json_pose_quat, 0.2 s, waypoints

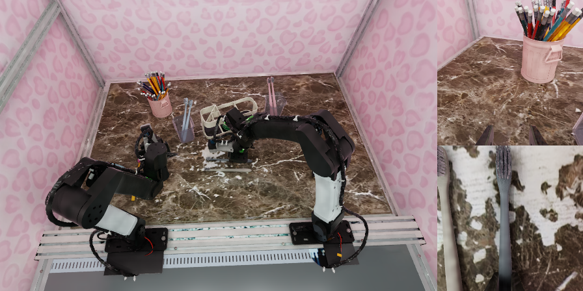R 283 -26 15, 2 30 -95, 99 -10 -1, 10. L 335 268 107, 92 31 -23, 32 -95 -1, 31. Camera -176 21 847, 53 0 -85, -4 -100 -2
{"right": {"position": [0.283, -0.026, 0.015], "rotation": [0.107, -0.734, -0.662, -0.109], "gripper": 0.010}, "left": {"position": [0.335, 0.268, 0.107], "rotation": [0.103, -0.774, -0.122, -0.613], "gripper": 0.031}}

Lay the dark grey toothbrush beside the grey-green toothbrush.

{"right": {"position": [0.282, -0.026, 0.015], "gripper": 0.024}, "left": {"gripper": 0.030}}
